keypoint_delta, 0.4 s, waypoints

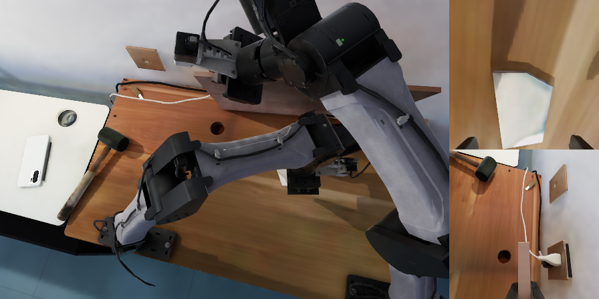R -57 401 277, -64 70 32, 15 -30 94, 9. L 110 671 161, 1 100 0, 0 0 -100, 75. Camera 712, -10 94 33, 99 11 0

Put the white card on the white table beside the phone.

R500500500501499504499502496 L499519501498500499498500499
